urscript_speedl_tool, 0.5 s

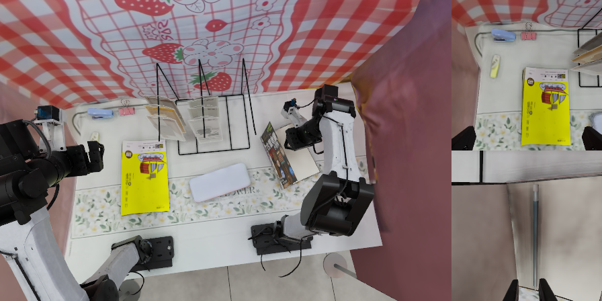R 208 809 202, -29 95 -9, 90 30 31, 19. L -343 598 134, -5 87 48, 100 1 10, 95. Camera 910, 0 98 22, 100 0 0

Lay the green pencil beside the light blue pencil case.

speedl(in_tool([-0.034, -0.024, 0.103, -0.09, 0.05, 0.02]), a=5) # right
rq_move(176) # right
speedl(in_tool([0.000, 0.000, 0.000, 0.00, 0.00, 0.00]), a=5) # left
rq_move(0) # left
